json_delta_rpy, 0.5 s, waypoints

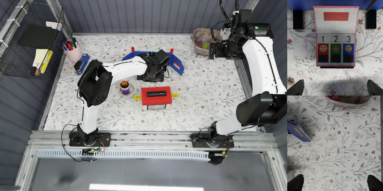R 327 -313 254, 42 -2 -91, -3 -100 0, 90. L 336 -1 74, 42 -3 -91, -7 -100 0, 90. Camera -196 23 840, 47 2 -88, 1 -100 -1

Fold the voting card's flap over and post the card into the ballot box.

{"right": {"rotation": {"roll": -0.1, "pitch": 0.0, "yaw": -0.1}, "grip": 1.00}, "left": {"position": {"x": 12.7, "y": -3.5, "z": -28.2}, "rotation": {"roll": -0.1, "pitch": -0.3, "yaw": 0.0}, "grip": 1.00}}
